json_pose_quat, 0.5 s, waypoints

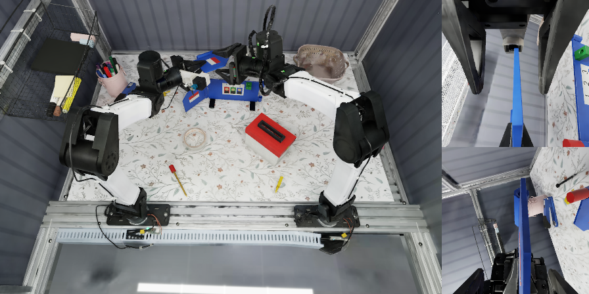R 423 47 261, 45 86 -26, -32 -12 -94, 58. L 428 97 246, 61 -79 -10, -31 -12 -94, 4. Camera -196 23 840, 47 2 -88, 1 -100 -1
{"right": {"position": [0.423, 0.047, 0.261], "rotation": [0.603, -0.745, 0.275, -0.078], "gripper": 0.058}, "left": {"position": [0.428, 0.097, 0.246], "rotation": [0.113, -0.348, 0.653, -0.663], "gripper": 0.004}}

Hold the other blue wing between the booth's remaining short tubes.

{"right": {"position": [0.423, 0.052, 0.260], "rotation": [0.601, -0.746, 0.276, -0.082]}, "left": {"rotation": [0.113, -0.349, 0.654, -0.662], "gripper": 0.000}}
